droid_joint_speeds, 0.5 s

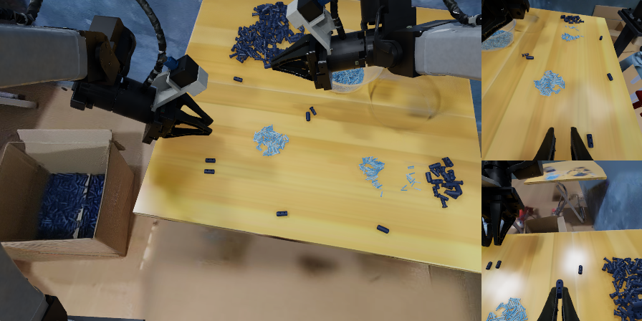R joints 21 130 89 -1 -58 -33, 452 14 103, 7 93 -36, 99 -10 -7, 7. L joints -5 113 68 -41 60 80, 335 134 80, -4 -87 -49, -100 0 8, 18. Camera 37 58 557, 44 3 -90, 4 -100 -1

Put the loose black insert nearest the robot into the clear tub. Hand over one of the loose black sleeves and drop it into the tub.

[-0.14, 0.02, 0.35, -0.73, 0.29, -0.29, 0.99, -0.02, -0.08, -0.47, 0.41, -0.04, -0.04, 0.81]
